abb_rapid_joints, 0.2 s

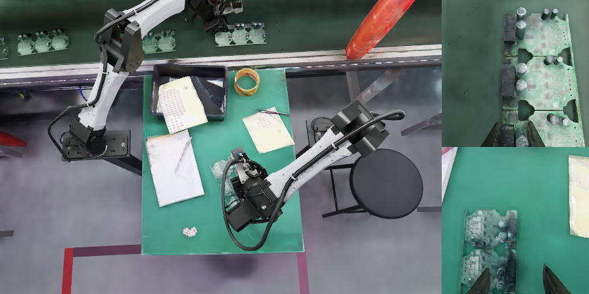R joints 124 119 88 -68 32 102, -126 -61 46, 49 19 -85, 39 -92 2, 51. L joints -41 149 133 -47 26 41, 409 -39 21, 3 -59 -81, -100 -3 -2, 25. Camera -237 4 889, 23 0 -97, -6 -100 -1
T_ROB_R: MoveAbsJ [123.5,118.5,88.5,-68.0,31.6,102.3], vmax, fine, tool0;
T_ROB_R: g_MoveTo 51.0;
T_ROB_L: MoveAbsJ [-41.0,149.4,132.6,-46.6,25.9,41.2], vmax, fine, tool0;
T_ROB_L: g_MoveTo 24.7;

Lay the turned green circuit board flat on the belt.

T_ROB_R: MoveAbsJ [123.2,118.9,88.6,-68.2,34.9,102.6], vmax, fine, tool0;
T_ROB_R: g_MoveTo 50.1;
T_ROB_L: MoveAbsJ [-41.4,149.7,132.2,-46.5,27.9,40.7], vmax, fine, tool0;
T_ROB_L: g_MoveTo 13.9;
